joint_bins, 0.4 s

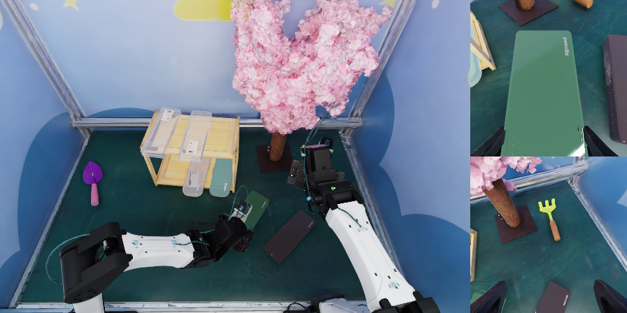R joints 11 70 67 -42 23 21, 345 -301 243, 70 -26 -66, -34 -94 0, 91. L joints -64 108 59 6 -24 -19, 268 -92 69, 67 -43 -61, -56 -83 -3, 69. Camera -112 -62 890, 63 -1 -78, -1 -100 1

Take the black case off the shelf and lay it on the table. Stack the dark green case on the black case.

128 128 128 128 128 128 255 117 158 180 97 136 130 78
